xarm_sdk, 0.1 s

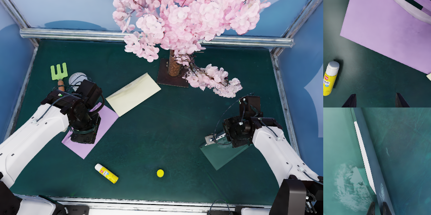R 308 -290 51, 24 8 -97, 91 31 26, 10. L 261 204 109, -2 0 -100, 99 -10 -2, 45. Camera 41 -32 843, 42 0 -91, 4 -100 2
right.set_servo_cartesian([307.6, -290.1, 50.5, 165.0, 0.0, 109.0])
right.set_gripper_position(87)
left.set_servo_cartesian([260.7, 204.2, 109.1, -179.1, 0.4, 84.3])
left.set_gripper_position(402)

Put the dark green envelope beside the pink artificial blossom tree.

right.set_servo_cartesian([304.8, -289.0, 44.8, 165.7, 0.3, 108.5])
right.set_gripper_position(80)
left.set_servo_cartesian([260.6, 204.1, 109.1, -179.1, 0.4, 84.2])
left.set_gripper_position(409)
